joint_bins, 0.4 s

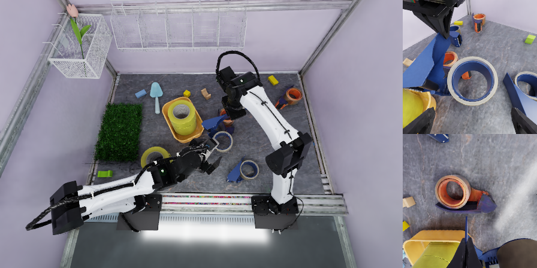R joints 30 119 121 -86 6 97, 370 -107 179, 15 -2 -99, -92 -37 -14, 3. L joints -65 71 41 0 -18 -4, 205 -20 177, 61 -62 -48, -74 -66 -9, 92. Camera 0 0 851, 38 3 -93, 2 -100 -3

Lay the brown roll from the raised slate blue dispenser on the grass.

128 128 128 128 128 128 0 134 162 134 157 133 130 255
